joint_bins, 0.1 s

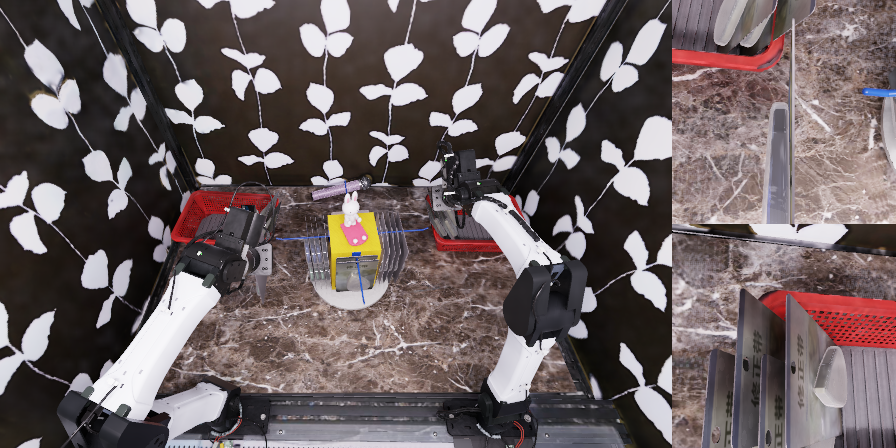R joints 10 108 101 -41 15 1, 508 -256 214, 67 -13 -73, 0 -98 17, 19. L joints -20 65 71 -59 -15 -17, 287 240 238, 61 4 -79, 3 -100 -2, 3. Camera -129 55 874, 63 0 -78, 1 -100 1

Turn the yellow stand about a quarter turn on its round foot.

127 130 129 129 128 127 53 126 131 127 132 125 125 0
